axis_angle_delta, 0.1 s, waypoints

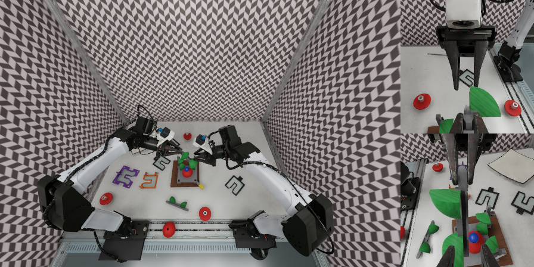R 262 -32 259, 8 88 -47, 99 -14 -9, 25. L 269 43 294, -13 -95 -29, -99 11 8, 9. Camera -45 -55 799, 63 1 -77, 0 -100 -1

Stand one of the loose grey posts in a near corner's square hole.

right position: -0.1 0.0 -0.6; rotation: 0.42 -0.86 0.29 2.6; gripper: 2.7
left position: -6.5 1.1 -1.3; rotation: 0.73 0.58 0.36 18.2; gripper: 0.0
